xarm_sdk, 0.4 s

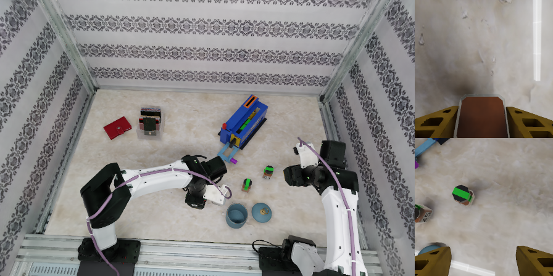R 246 -314 183, 49 13 -86, 27 -96 1, 50. L 185 8 60, 1 -7 -100, -99 16 -2, 34. Camera -121 -27 954, 53 2 -85, 5 -100 1
right.set_servo_cartesian([246.1, -314.4, 182.7, 179.6, -30.6, 15.6])
right.set_gripper_position(460)
left.set_servo_cartesian([184.5, 7.8, 59.5, -178.9, -3.7, -99.4])
left.set_gripper_position(310)

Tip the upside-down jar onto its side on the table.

right.set_servo_cartesian([246.3, -314.3, 182.9, 179.6, -30.7, 15.6])
right.set_gripper_position(457)
left.set_servo_cartesian([185.1, 46.7, 49.4, -179.9, 19.9, -107.7])
left.set_gripper_position(0)
